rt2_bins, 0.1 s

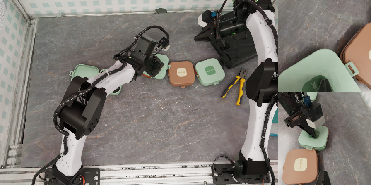R 477 -176 163, 5 82 -57, 100 -6 1, 0. L 444 -30 46, 43 -48 -76, -74 -67 0, 0. Camera -20 47 880, 37 1 -93, -3 -100 -2

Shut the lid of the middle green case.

0 128 128 128 128 128 128 255 128 128 128 128 128 128 255
